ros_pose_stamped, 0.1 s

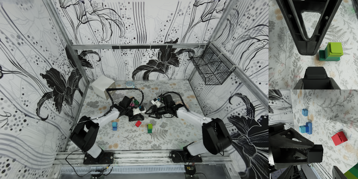R 258 -54 149, 2 85 -53, -1 -53 -85, 59. L 248 8 126, -2 -75 -66, -100 -2 6, 31. Camera -119 54 906, 64 0 -77, -2 -100 -1
right_pose: {position: {x: 0.2583, y: -0.0538, z: 0.1487}, orientation: {x: -0.874, y: 0.011, z: -0.008, w: 0.485}}
right_gripper: {position: 0.0591}
left_pose: {position: {x: 0.2476, y: 0.0085, z: 0.1256}, orientation: {x: 0.657, y: -0.630, z: 0.277, w: 0.309}}
left_gripper: {position: 0.0306}

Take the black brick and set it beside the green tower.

right_pose: {position: {x: 0.2517, y: -0.0478, z: 0.1445}, orientation: {x: -0.868, y: 0.002, z: 0.004, w: 0.496}}
right_gripper: {position: 0.0603}
left_pose: {position: {x: 0.2525, y: 0.0029, z: 0.1359}, orientation: {x: 0.647, y: -0.632, z: 0.300, w: 0.303}}
left_gripper: {position: 0.0000}
